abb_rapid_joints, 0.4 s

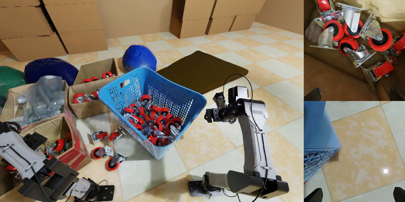R joints -13 78 98 -83 -7 -11, 279 -350 297, 46 2 -89, 1 -100 -2, 92. L joints 60 82 92 -82 -1 -7, 146 562 245, 14 27 -95, 91 -40 2, 91. Camera -90 13 833, 68 -4 -73, -4 -100 1
T_ROB_R: MoveAbsJ [-12.7,77.7,98.1,-83.5,-7.1,-11.1], vmax, fine, tool0;
T_ROB_R: g_MoveTo 92.1;
T_ROB_L: MoveAbsJ [59.8,82.5,92.3,-81.8,-0.7,-6.6], vmax, fine, tool0;
T_ROB_L: g_MoveTo 90.6;

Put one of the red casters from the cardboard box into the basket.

T_ROB_R: g_MoveTo 92.2;
T_ROB_L: MoveAbsJ [56.3,90.0,88.2,-75.8,2.0,-23.0], vmax, fine, tool0;
T_ROB_L: g_MoveTo 91.9;
